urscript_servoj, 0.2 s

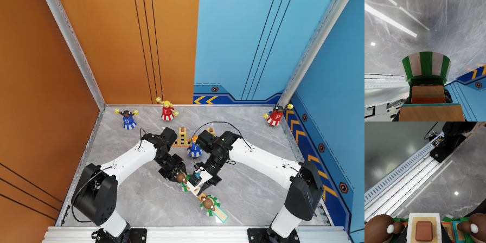R joints 46 98 84 -72 -45 -87, 135 9 174, -49 51 -71, 72 69 0, 31. L joints -32 92 68 -59 36 -74, 207 63 122, -22 -54 -81, 68 -68 27, 40. Camera -122 63 883, 64 0 -77, 0 -100 0
servoj([0.8039, 1.7179, 1.4578, -1.2582, -0.7838, -1.5196]) # right
rq_move(170) # right
servoj([-0.5507, 1.6065, 1.1850, -1.0304, 0.6219, -1.2955]) # left
rq_move(146) # left

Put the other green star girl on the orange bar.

servoj([0.8024, 1.7163, 1.4533, -1.2594, -0.7771, -1.5166]) # right
rq_move(255) # right
servoj([-0.5844, 1.5894, 1.1697, -0.9842, 0.6017, -1.3432]) # left
rq_move(255) # left
